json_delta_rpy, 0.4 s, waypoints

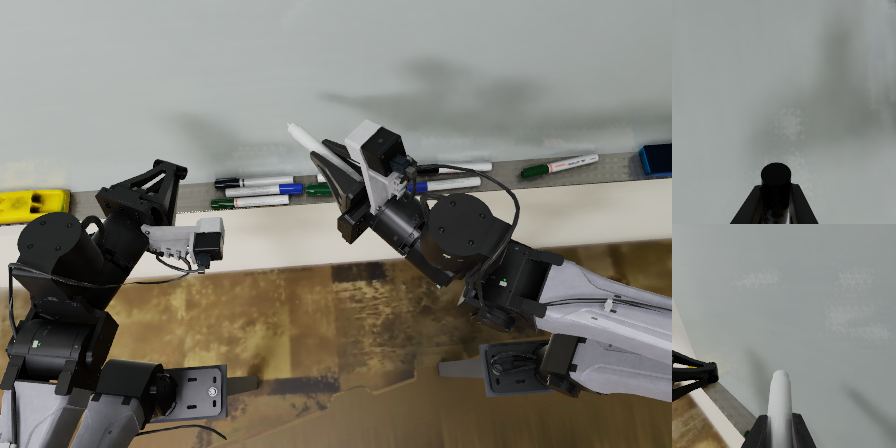R 250 21 316, 74 67 -4, 67 -74 -6, 16. L 274 226 234, 87 -39 -31, -28 12 -95, 17. Camera 16 21 811, 29 -1 -96, -7 -100 -1

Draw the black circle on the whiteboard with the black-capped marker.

{"right": {"position": {"x": -20.6, "y": -24.0, "z": -40.0}, "rotation": {"roll": 6.8, "pitch": 3.8, "yaw": 2.1}, "grip": 0.00}, "left": {"position": {"x": 20.8, "y": -48.9, "z": 9.4}, "rotation": {"roll": -1.2, "pitch": -1.8, "yaw": -10.6}, "grip": 0.00}}
